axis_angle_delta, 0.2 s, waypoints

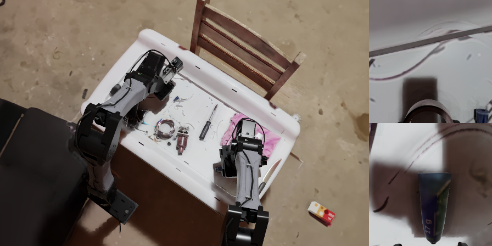R 315 -44 43, -13 14 -98, -77 -64 1, 47. L 439 296 42, 45 -7 -89, -20 -98 -2, 38. Camera 66 -53 1228, 24 17 -96, 58 -82 0

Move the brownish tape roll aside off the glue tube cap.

right position: 0.1 0.0 0.0; rotation: -0.42 -0.64 0.65 0.2; gripper: 4.6
left position: -0.2 0.6 -2.3; rotation: -0.44 0.23 -0.86 2.9; gripper: 3.3
